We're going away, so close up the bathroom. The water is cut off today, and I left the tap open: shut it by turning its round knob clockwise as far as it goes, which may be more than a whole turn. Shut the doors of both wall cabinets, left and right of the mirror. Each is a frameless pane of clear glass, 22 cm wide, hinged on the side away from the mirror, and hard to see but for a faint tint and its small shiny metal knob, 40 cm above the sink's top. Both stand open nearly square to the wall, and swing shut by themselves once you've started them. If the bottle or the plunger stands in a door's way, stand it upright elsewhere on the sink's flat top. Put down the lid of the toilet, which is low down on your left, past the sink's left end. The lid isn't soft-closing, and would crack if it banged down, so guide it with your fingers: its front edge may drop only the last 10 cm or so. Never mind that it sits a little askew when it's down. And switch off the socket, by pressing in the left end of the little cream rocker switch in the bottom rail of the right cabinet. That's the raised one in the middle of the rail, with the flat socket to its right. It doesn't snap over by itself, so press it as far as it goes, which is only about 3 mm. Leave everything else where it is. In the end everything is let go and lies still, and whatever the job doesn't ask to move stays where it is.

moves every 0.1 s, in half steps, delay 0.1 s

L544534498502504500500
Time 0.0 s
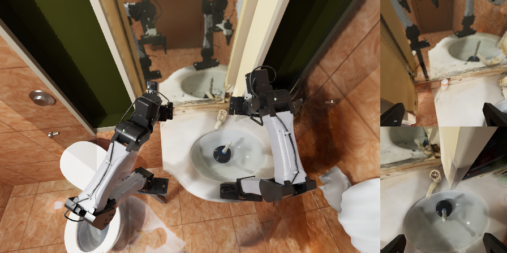C562 R557654352503588548600501492092 L471650358507553585600499492092

L586566496502506500500
L618590498504508500493
L616580507512498495493
L613570517518492491492
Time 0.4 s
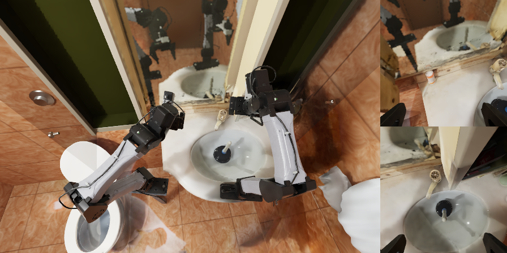C562 R557654352503588548600501492092 L486664355515557581598502481087

L615564519522490489500
L617562521521492485494
L621554520523492483500
L619552528521494481495
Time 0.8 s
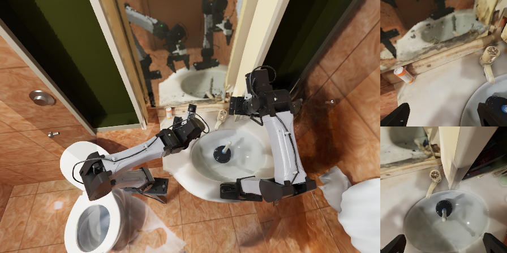C562 R557654352503588548600501492092 L506683355516558580597507476079

L620552534519494481500
L615544553519494481495
L613536567519496481500
L616518583519498479495
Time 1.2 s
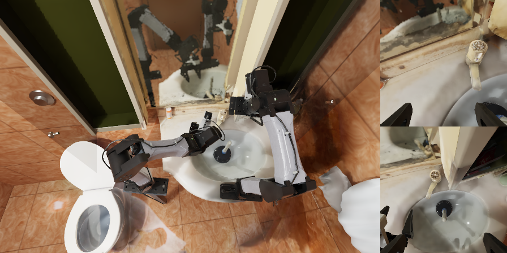C562 R557654352503588548600501492092 L524699358516556581596508475073

L619504595521500477500
L608500593519502479495
L594504586515502483500
L573500563511504487500
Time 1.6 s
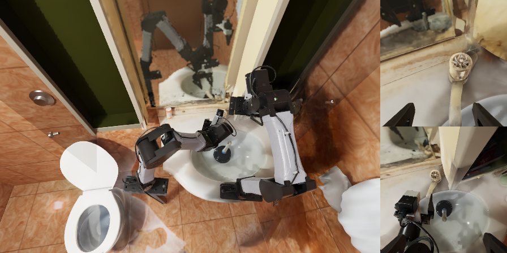C562 R557654352503588548600501492092 L540707370519551584597505475067

L558494547510504490500
L537488530508504492500
L525486523508502494500
L515486517506502494500
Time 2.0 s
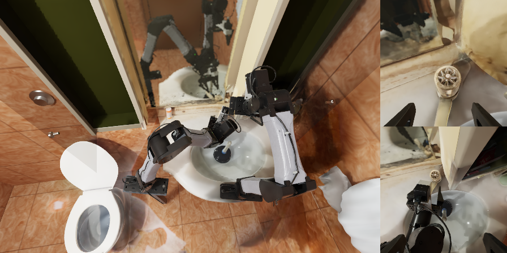C562 R557654352503588548600501492092 L547709375522549585596503473066

L513488515506500496500
L513490515504500496500
L511490514
L509492512
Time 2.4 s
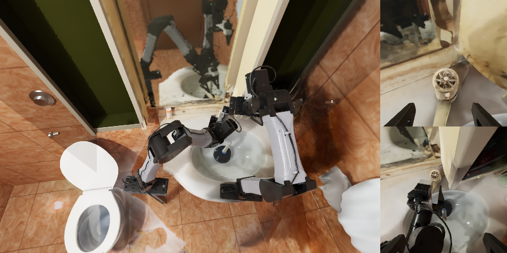C562 R557654352503588548600501492092 L548708376523548585596502473066

L504494508
L504498504
hold
hold
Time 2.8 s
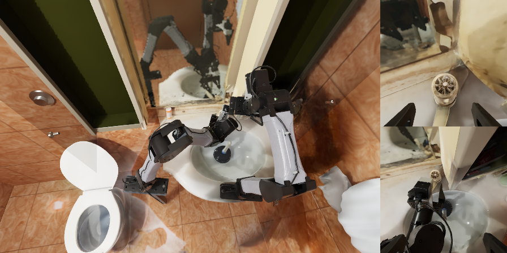C562 R557654352503588548600501492092 L549707377523546586596501473066

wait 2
L504510508
L507518516
L509528532
L510532542
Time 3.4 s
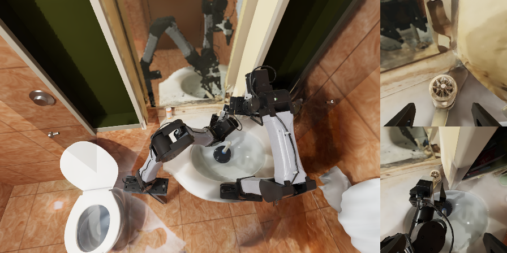C562 R557654352503588548600501492092 L550708378523546586596501473066

L512528543
L514524539
L513518529
L513516523
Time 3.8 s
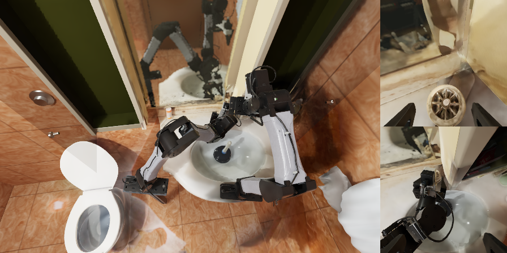C562 R557654352503588548600501492092 L551715386522547585597502474066

L509510514502502498493
L506506506502502498493
L504498498502518498486
L502494496500532500486
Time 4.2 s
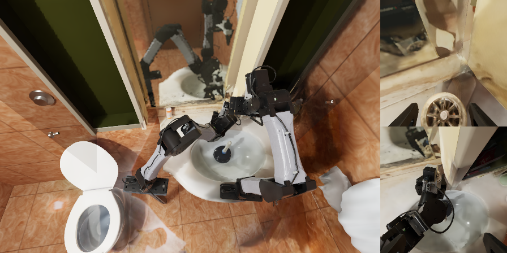C562 R557654352503588548600501492092 L552716388524546585596501473057

L498496492500544500486
L497490488500552500486
L499480488502554500490
L499480488502556500493
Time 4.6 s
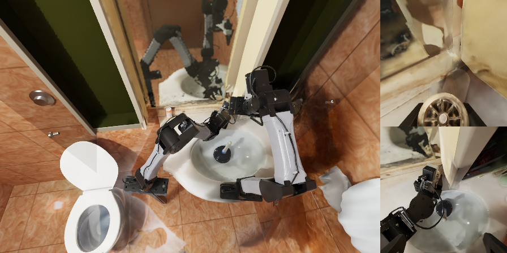C562 R557654352503588548600501492092 L553718389540547579589501454045

L499482488500556500493
L499484488500558498490
L500488490500558498490
L502490490502558498490
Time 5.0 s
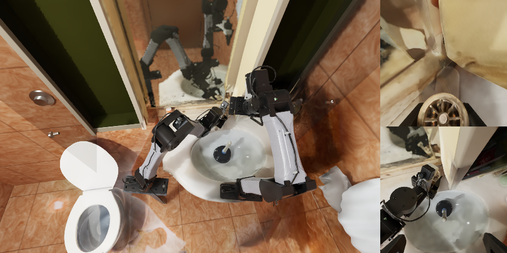C562 R557654352503588548600501492092 L554718388560548565573501432045

L502492490500556498490
L502492492500556496490
L502494492500556498490
L502494492500556498490
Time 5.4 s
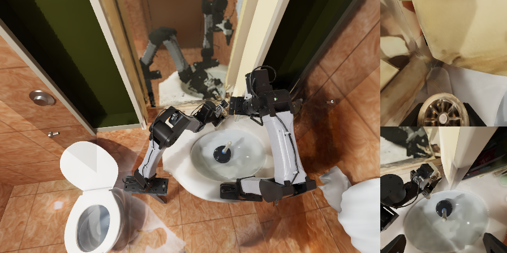C562 R557654352503588548600501492092 L555718387575547546552501414045

L502492492498554498490
L502492494498554498490
L498486494498538496520
L496482496496522496520
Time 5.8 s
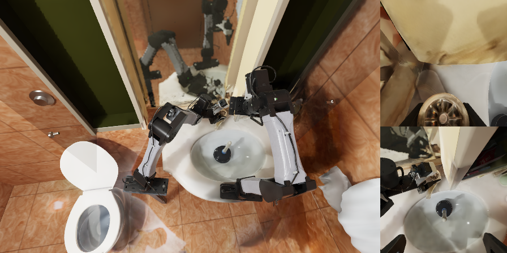C562 R557654352503588548600501492092 L555718386585547524527500404047

L490474494498494498514
L489478480494478500500
L485474481494462500500
L487456485498450498500
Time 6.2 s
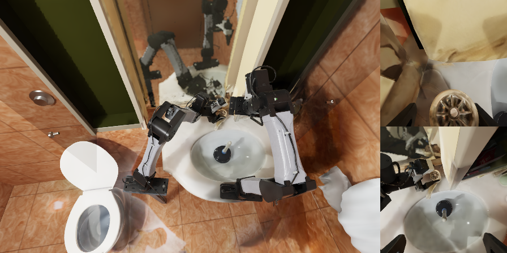C562 R557654352503588548600501492092 L553719387584548525529499404063

L500442492504446496500
L500442500506442494500
L496456506504438494500
L490468508502436494500
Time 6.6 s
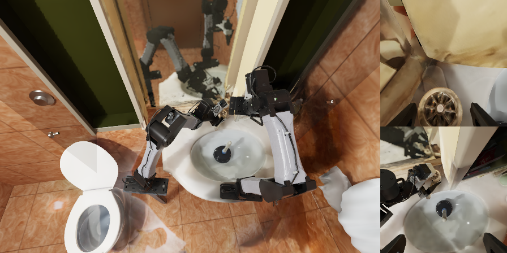C562 R557654352503588548600501492092 L553717385578549540546500411063

L488476511504436494500
L488478511504436492500
L489482513506434492500
L487492513504434494500
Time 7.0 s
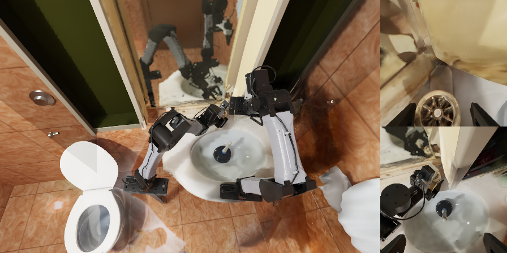C562 R557654352503588548600501492092 L554717386562549561570501428063

L485498515504434494500
L485502517502434496500
L481508515500432498500
L474514509498432500500
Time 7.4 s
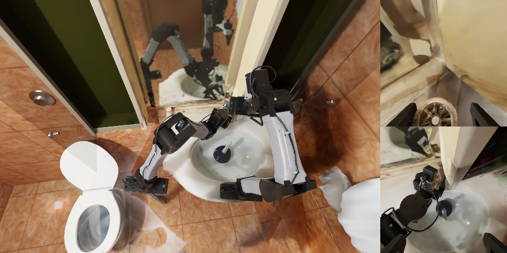C562 R557654352503588548600501492092 L555715388545545577586500450063

L472516501496448504493
L474512497496466504493
L478504493498494502486
L479502489498518504486
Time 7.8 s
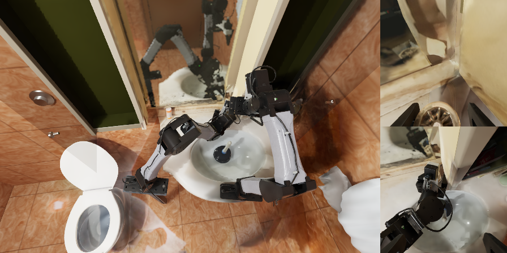C562 R557654352503588548600501492092 L554715390529545585595500468055

L485504485498536504486
L495492482498548502489
L497486484498554502490
L497488482498556502493
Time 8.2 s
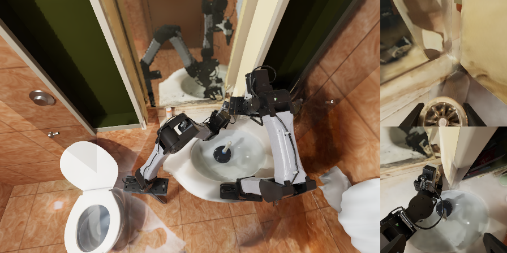C562 R557654352503588548600501492092 L553718389540546579589501454045

L497490484498556500493
L497492484498556500490
L497494486498556500490
L497498486498556500490
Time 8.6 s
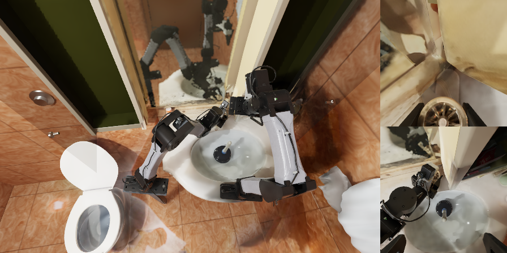C562 R557654352503588548600501492092 L554718388560546565573501432045

L497500488498556500490
L497500488498556498490
L498500490498556500490
L498500490496556500490
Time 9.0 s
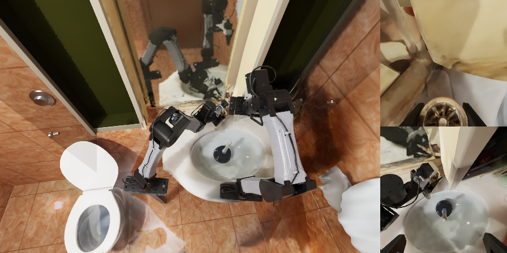C562 R557654352503588548600501492092 L555718387576546546552501414045

L496500490496556500490
L496498490496554500490
L496498492496538500490
L494498494496520500490
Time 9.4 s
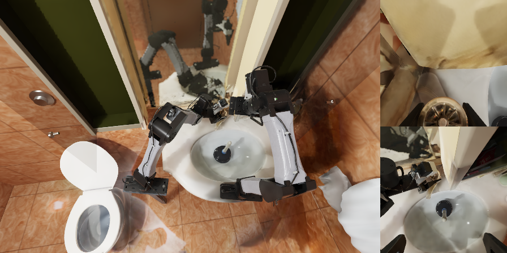C562 R557654352503588548600501492092 L556717386585546526529501404045

L494498496494508500490
L494498498494504500490
L494498498494502500490
L494498498
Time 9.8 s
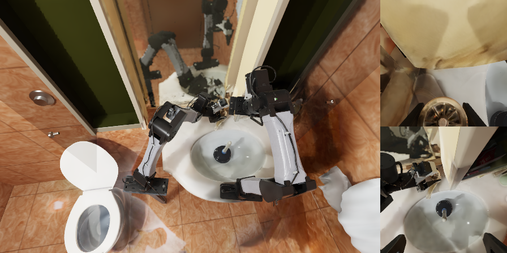C562 R557654352503588548600501492092 L556717386587546519521501402045

L494498498
L494498498
L492494498496500500520
L490488498496500500520
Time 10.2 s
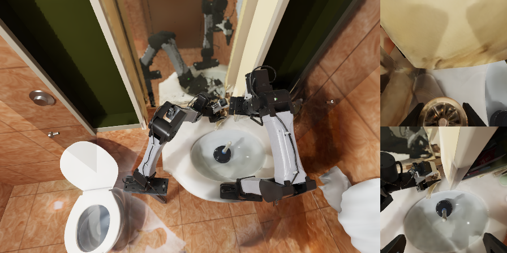C562 R557654352503588548600501492092 L556717386587546518520501402047

L488480497496484500514
L495470488498470500500
L497462484500456500500
L498452490506448498500
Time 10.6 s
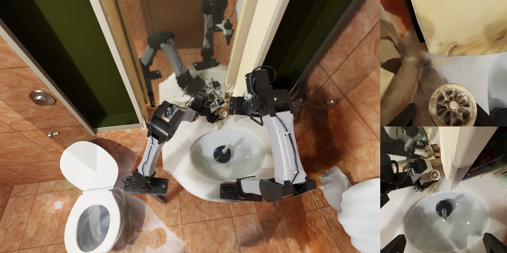C562 R557654352503588548600501492092 L552719387585548520525496403063

L508448496512444495500
L508452502514440495500
L506462508514438495500
L502468510514436495500
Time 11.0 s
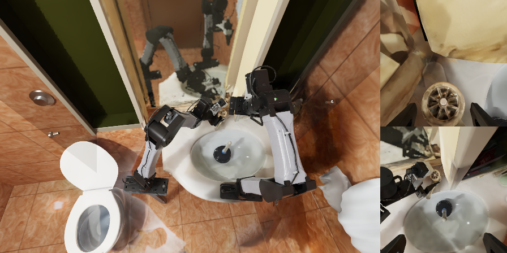C562 R557654352503588548600501492092 L552717385576551540548496413063

L501472514514434493500
L499474514514432493500
L497478516516432493500
L495486514514432493500
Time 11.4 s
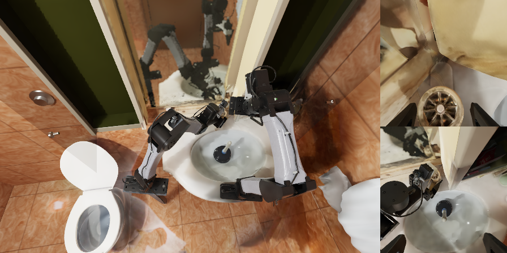C562 R557654352503588548600501492092 L553717386564552556567498426063

L493490516514432493500
L495496518512432495500
L491502514510432498500
L484508507508430500500
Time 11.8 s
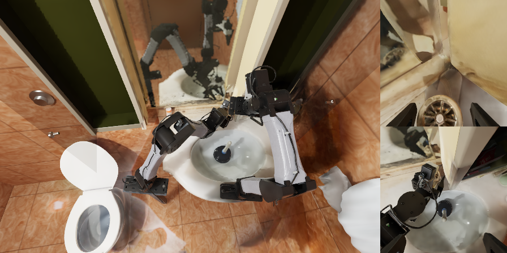C562 R557654352503588548600501492092 L554716388545548575586499449063

L478512499506446504493
L476512493504462506493
L479506489504492504486
L485502487504514504486
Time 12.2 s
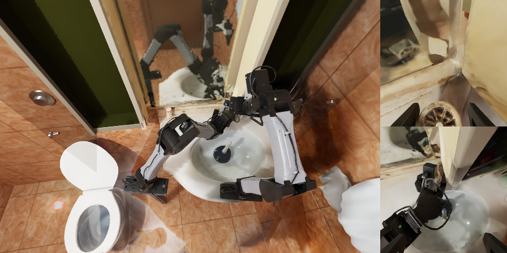C562 R557654352503588548600501492092 L554716390530547583594499467055

L491500482504532504486
L497490482506544502489
L497486484506550500490
L497486484506552500493
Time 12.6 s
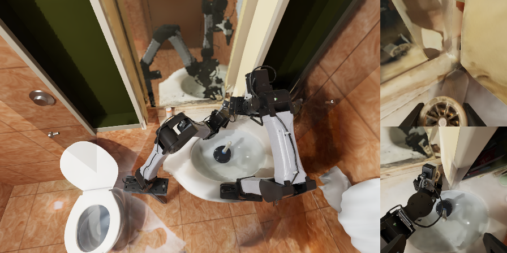C562 R557654352503588548600501492092 L553718389542549577588499453045

L497490484506554500493
L497492484506552500490
L497494486506552498490
L497498488504550498490
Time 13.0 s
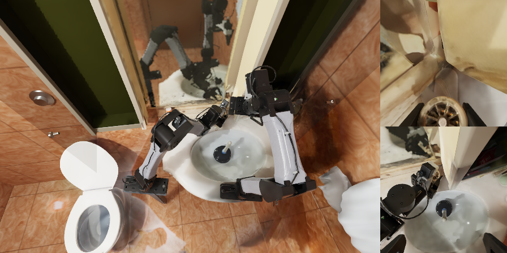C562 R557654352503588548600501492092 L554718388561548562571499430045

L497498488504550498490
L498500490504550498490
L498500490502552498490
L498500490502552498490
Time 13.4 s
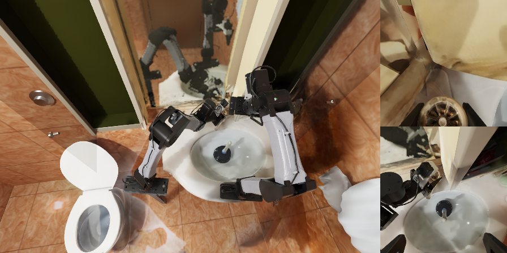C562 R557654352503588548600501492092 L555718387576547544551499414045

L498500490502552498490
L498500490500552498490
L496494492500536498520
L494490494500520498520
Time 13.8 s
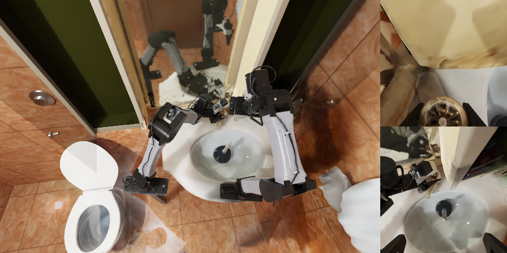C562 R557654352503588548600501492092 L556717386585547523526499404047

L490484492500494500514
L495482482502476502500
L495476482502460502500
L495460488506448500500
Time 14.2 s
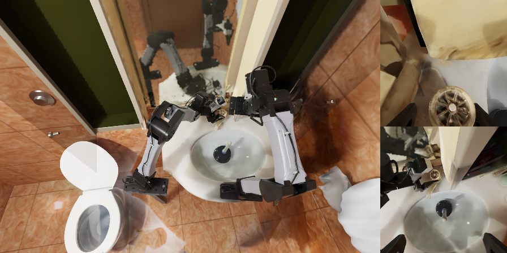C562 R557654352503588548600501492092 L552718387585549522528495404063

L508446496514444495500
L510446502516440495500
L506458510514438495500
L503466512514436495500
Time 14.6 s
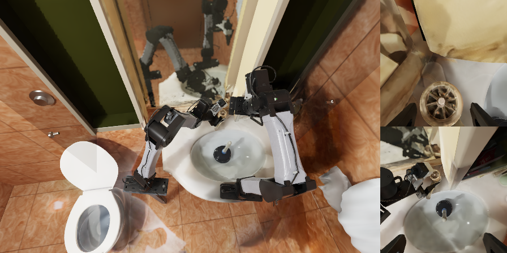C562 R557654352503588548600501492092 L552717385576551540548496413063

L499474514514434493500
L497478514514432493500
L497480514514432493500
L495488514514432493500
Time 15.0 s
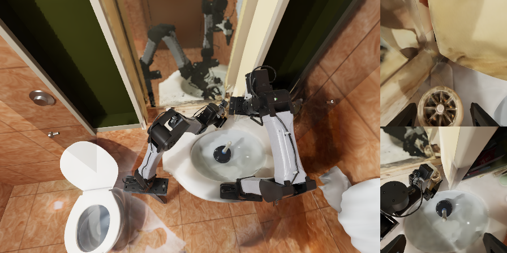C562 R557654352503588548600501492092 L553717386562552559569498428063

L495492516514432495500
L495496518512432495500
L491502514510432498500
L482510505506432500500
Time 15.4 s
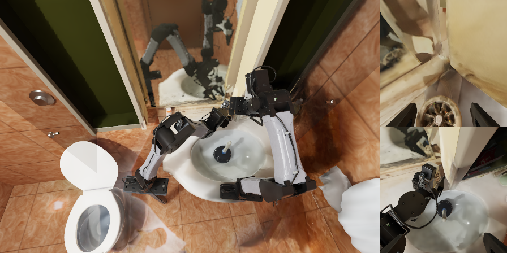C562 R557654352503588548600501492092 L554715388545548575586499449063

L478512499504446504493
L476514493504462506493
L479508489504492506486
L483504487504514506486
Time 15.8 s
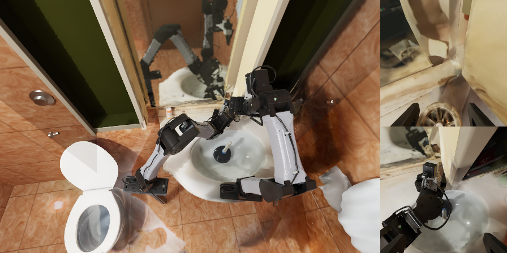C562 R557654352503588548600501492092 L554715390530547583594498467055

L489504482504532506486
L495492482506544502489
L497488482506550500490
L497490482506552500493
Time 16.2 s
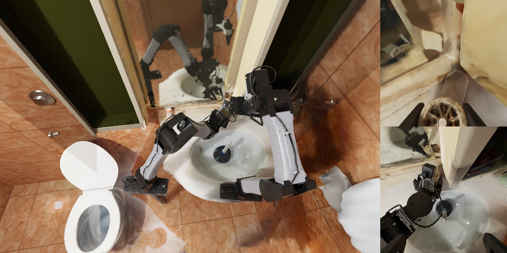C562 R557654352503588548600501492092 L553717389542548577588499452045

L497492482506552500493
L497494484506552500490
L497498486504552498490
L497500486504552498490
